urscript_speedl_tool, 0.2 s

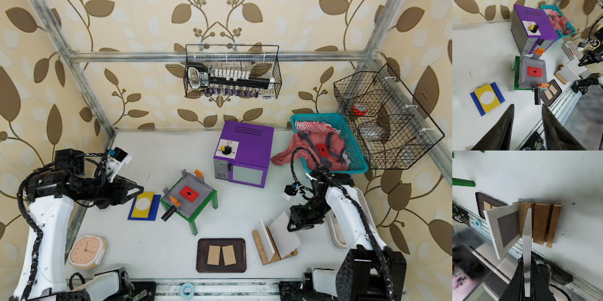R 206 770 294, -43 89 -14, 86 46 25, 7. L -280 623 364, 61 67 41, 75 -34 -56, 40. Camera 907, -1 78 63, 100 1 0

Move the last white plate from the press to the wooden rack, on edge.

speedl(in_tool([-0.009, -0.013, 0.028, -0.01, -0.05, -0.03]), a=5) # right
rq_move(255) # right
speedl(in_tool([0.000, 0.000, 0.000, 0.00, 0.00, 0.00]), a=5) # left
rq_move(147) # left
